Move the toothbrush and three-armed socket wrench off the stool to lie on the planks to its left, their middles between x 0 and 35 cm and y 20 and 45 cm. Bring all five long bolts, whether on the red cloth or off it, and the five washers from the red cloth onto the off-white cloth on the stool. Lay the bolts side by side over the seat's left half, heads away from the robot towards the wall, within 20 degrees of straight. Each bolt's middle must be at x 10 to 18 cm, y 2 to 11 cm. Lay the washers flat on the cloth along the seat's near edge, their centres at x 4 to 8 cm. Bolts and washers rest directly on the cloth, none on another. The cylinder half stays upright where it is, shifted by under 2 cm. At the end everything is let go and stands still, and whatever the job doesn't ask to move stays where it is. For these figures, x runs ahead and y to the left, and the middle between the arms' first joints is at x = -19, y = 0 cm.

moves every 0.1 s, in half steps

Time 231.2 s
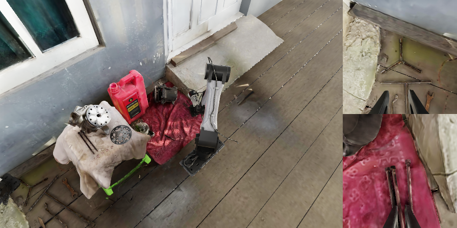C558 R531744413468577555589504546012 L328705286457588521547501588029

R498476542520494503500
R498474542520494503500
R498474542520494503500
R498476542520494503500
R498476542520494503500
R498474542520494503500
R496474541520494503500
R498474542520494503500
R498474542520494503500
R498474542520494503500
R498474542520494503500
R498474542520494503500
R498478537518494501500
R498484525513496501500
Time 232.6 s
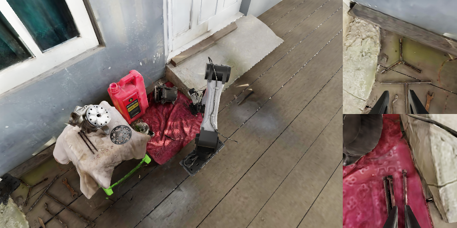C558 R531742417467573559588502548012 L328705286457588521547501588029

R497492511507498501500
R499496504
R499498504
hold
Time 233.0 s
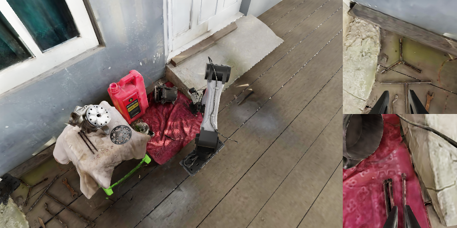C558 R531741418466572560588501548012 L328705286457588521547501588029

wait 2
R503508503
R504514504
R504518504
R504516504
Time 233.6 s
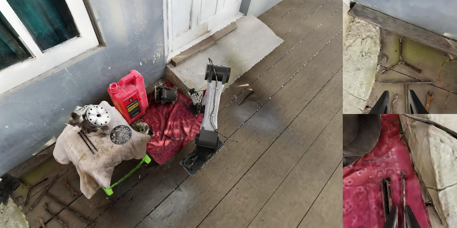C558 R532743418466572560588502548012 L328705286457588521547501588029

R504510504
R503510506
R501510504
R500508503
